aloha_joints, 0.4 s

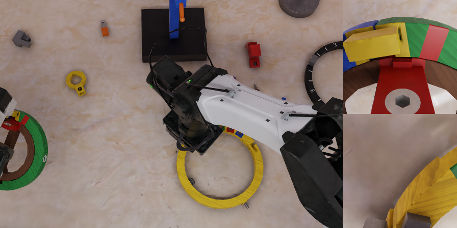R joints 44 119 82 -52 -1 84, 276 -41 26, 1 3 -100, -66 -75 -3, 17. L joints 4 54 51 -65 12 27, 201 285 172, 38 -18 -91, -42 -91 0, 12. Camera -6 -1 845, 39 0 -92, 0 -100 0
[0.064, 0.935, 0.893, -1.142, 0.208, 0.467, 0.12, 0.770, 2.077, 1.429, -0.902, -0.011, 1.473, 0.18]

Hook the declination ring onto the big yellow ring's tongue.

[0.064, 0.935, 0.893, -1.143, 0.208, 0.467, 0.00, 0.778, 2.106, 1.423, -0.893, -0.011, 1.489, 0.01]
